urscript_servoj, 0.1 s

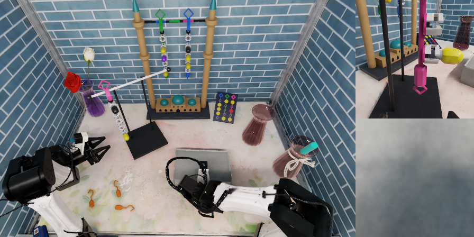R joints 59 86 38 -26 30 57, 214 -117 42, 56 -6 -83, -6 -100 3, 25. L joints 27 112 34 78 81 -2, 369 307 151, 58 -81 0, -81 -58 3, 55. Camera -89 -39 847, 65 3 -76, 1 -100 -3
servoj([1.0250, 1.5023, 0.6683, -0.4523, 0.5278, 0.9999]) # right
rq_move(185) # right
servoj([0.4768, 1.9505, 0.5998, 1.3650, 1.4212, -0.0416]) # left
rq_move(104) # left

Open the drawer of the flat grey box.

servoj([1.0178, 1.5037, 0.6654, -0.4395, 0.5061, 0.9965]) # right
rq_move(220) # right
rq_move(103) # left
